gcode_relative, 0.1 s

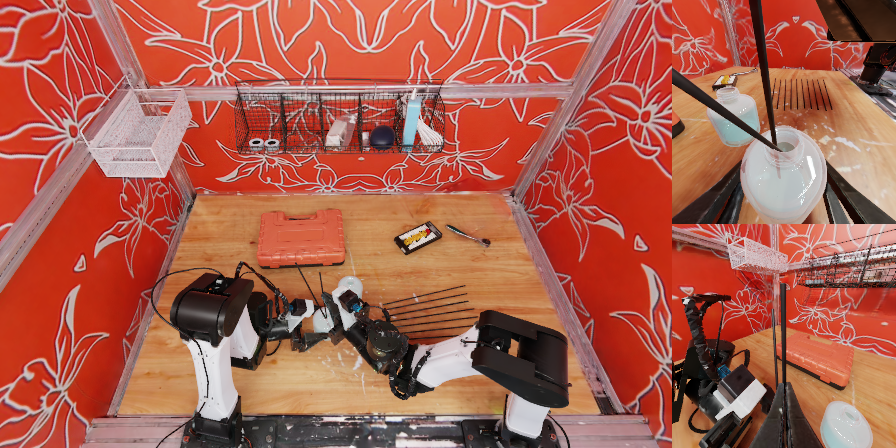R 251 92 170, 77 64 1, 64 -77 2, 2. L 251 102 43, 21 -96 -17, -98 -21 0, 68. Camera -130 69 877, 65 0 -76, 0 -100 0

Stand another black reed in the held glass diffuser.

T1 G91 G1 X-0.4 Y0.0 Z-0.1 A-0.1 B0.2 C0.2 S16.2
T2 G91 G1 X0.0 Y0.0 Z0.0 A0.0 B0.0 C0.0 S59.4
